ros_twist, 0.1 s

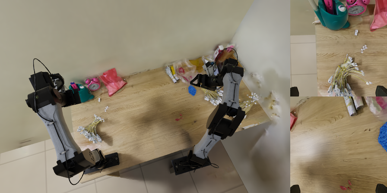R 397 -296 201, 32 54 -78, 10 -83 -54, 91. L 252 367 304, 42 10 -90, 27 -96 2, 92. Camera -93 4 992, 46 0 -89, -1 -100 0

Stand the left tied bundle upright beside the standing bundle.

right_twist: {linear: {x: -0.004, y: 0.132, z: -0.012}, angular: {x: -0.08, y: -0.28, z: 0.54}}
right_gripper: {position: 0.092}
left_twist: {linear: {x: 0.000, y: 0.000, z: 0.000}, angular: {x: 0.00, y: 0.00, z: 0.00}}
left_gripper: {position: 0.092}
